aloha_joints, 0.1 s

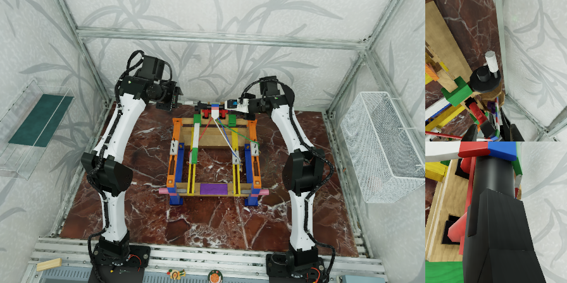R joints 13 131 128 -45 -40 -79, 535 -67 215, 35 75 -56, 82 4 57, 24. L joints -14 117 136 -66 15 -94, 493 134 301, 56 -39 -73, 76 -12 64, 28. Camera -155 -23 967, 57 3 -82, 6 -100 0
[-0.236, 2.045, 2.373, -1.148, 0.257, -1.635, 0.30, 0.231, 2.279, 2.236, -0.793, -0.694, -1.387, 0.27]

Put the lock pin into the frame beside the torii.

[-0.221, 1.934, 2.204, -1.067, 0.284, -1.413, 0.31, 0.151, 2.162, 2.184, -0.923, -0.749, -1.458, 0.26]
